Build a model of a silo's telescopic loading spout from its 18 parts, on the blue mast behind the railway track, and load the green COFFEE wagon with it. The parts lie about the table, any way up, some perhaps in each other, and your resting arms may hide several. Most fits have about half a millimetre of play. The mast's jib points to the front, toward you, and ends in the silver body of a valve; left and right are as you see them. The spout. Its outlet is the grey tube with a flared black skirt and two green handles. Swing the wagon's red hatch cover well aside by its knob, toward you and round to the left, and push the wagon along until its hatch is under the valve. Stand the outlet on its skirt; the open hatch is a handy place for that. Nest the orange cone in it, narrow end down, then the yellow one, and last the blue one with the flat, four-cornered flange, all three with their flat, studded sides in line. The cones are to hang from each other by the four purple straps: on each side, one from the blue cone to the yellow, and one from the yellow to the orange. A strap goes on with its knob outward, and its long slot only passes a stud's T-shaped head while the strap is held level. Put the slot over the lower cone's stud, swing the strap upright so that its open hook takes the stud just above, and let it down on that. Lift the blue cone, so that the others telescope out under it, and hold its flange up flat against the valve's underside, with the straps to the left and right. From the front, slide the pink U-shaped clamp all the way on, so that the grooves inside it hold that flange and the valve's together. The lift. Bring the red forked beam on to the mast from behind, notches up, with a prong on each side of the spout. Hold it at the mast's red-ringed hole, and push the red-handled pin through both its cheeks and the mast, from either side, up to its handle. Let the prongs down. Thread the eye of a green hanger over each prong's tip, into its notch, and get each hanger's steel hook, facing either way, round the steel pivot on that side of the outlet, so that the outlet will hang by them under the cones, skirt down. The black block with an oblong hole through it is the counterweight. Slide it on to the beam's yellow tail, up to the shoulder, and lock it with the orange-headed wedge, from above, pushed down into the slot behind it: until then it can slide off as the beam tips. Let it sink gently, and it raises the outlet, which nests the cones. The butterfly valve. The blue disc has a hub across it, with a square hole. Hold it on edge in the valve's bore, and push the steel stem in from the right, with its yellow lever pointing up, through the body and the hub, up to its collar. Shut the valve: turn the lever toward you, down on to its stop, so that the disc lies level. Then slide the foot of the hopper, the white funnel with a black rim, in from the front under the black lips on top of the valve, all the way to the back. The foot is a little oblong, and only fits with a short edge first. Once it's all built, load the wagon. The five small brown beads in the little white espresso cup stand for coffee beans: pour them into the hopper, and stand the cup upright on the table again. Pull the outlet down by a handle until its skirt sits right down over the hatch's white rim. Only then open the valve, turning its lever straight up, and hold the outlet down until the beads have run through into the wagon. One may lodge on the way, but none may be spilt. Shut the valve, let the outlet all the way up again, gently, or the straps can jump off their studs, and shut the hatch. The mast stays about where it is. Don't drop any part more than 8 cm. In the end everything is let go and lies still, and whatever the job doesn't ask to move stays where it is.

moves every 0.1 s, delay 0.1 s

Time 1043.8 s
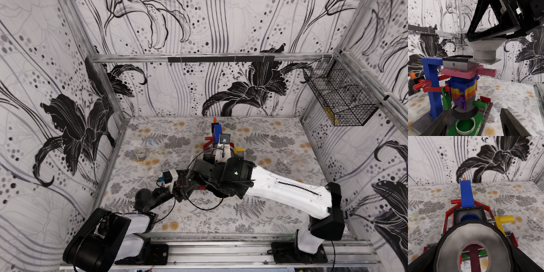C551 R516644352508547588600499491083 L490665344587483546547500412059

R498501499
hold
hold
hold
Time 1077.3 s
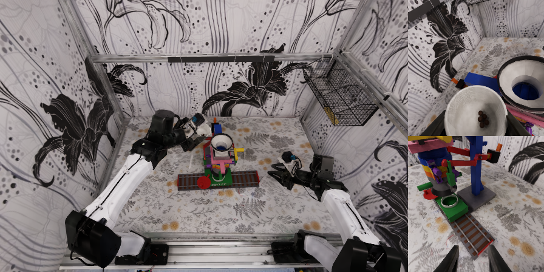C551 R568678357427542553559501581036 L498637377571540558549532419058

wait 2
L502497500503499507490
L504495499507498513490
L506493499510497519490
L504499500510496523490
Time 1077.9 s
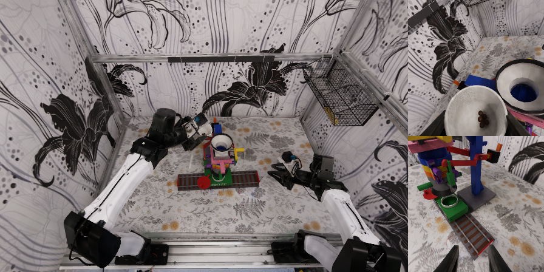C551 R568678357427542553559501581036 L500634375570541559546539420058

L500506503509494526490
L498511505509493528490
L498515506509493529490
L498515506509493529490
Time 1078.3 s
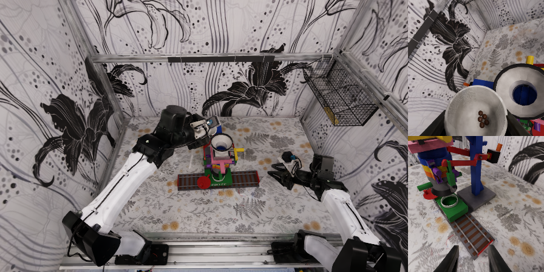C551 R568678357427542553559501581036 L503629373561545565536558427058

L497513506510493528490
L498511506510494527490
L497511506510494526490
L498511506510494525490
